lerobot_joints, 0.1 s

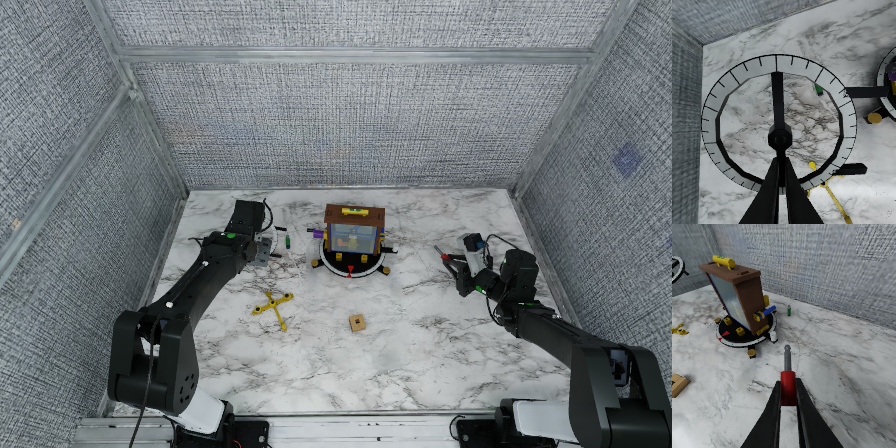R joints -3 78 29 22 -35 -15, 367 -228 139, 77 53 -37, 56 -83 0, 15. L joints -10 90 67 -35 -15 1, 397 273 147, 56 15 -81, -6 -97 -23, 8. Camera -119 60 885, 63 0 -78, -1 -100 0
{"right_j1.pos": -2.9, "right_j2.pos": 77.8, "right_j3.pos": 29.4, "right_j4.pos": 22.3, "right_j5.pos": -34.6, "right_j6.pos": -15.2, "right_grip.pos": 15, "left_j1.pos": -10.3, "left_j2.pos": 89.9, "left_j3.pos": 67.1, "left_j4.pos": -34.7, "left_j5.pos": -14.7, "left_j6.pos": 1.3, "left_grip.pos": 8}

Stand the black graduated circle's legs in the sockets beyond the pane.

{"right_j1.pos": -2.9, "right_j2.pos": 77.8, "right_j3.pos": 29.4, "right_j4.pos": 22.3, "right_j5.pos": -34.6, "right_j6.pos": -15.2, "right_grip.pos": 0, "left_j1.pos": -19.4, "left_j2.pos": 81.1, "left_j3.pos": 56.2, "left_j4.pos": -13.5, "left_j5.pos": -21.4, "left_j6.pos": 24.1, "left_grip.pos": 0}
